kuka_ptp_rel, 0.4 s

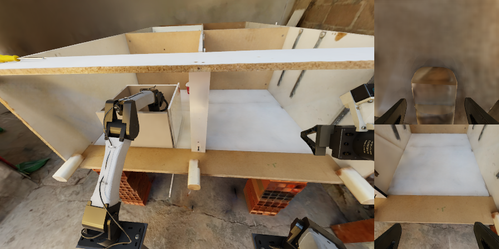R joints -41 39 65 -68 -34 -27, 189 -319 317, 84 2 -54, 2 -100 1, 92. L joints -5 144 129 -73 -2 -23, 498 246 42, 6 4 -100, 31 -95 -2, 76. Camera -84 2 565, 77 9 -63, 9 -100 -4

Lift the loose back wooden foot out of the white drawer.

L: PTP_REL {A1 -0.03, A2 -0.17, A3 -0.12, A4 0.14, A5 0.05, A6 -0.07}
L: GRIP(69.9)
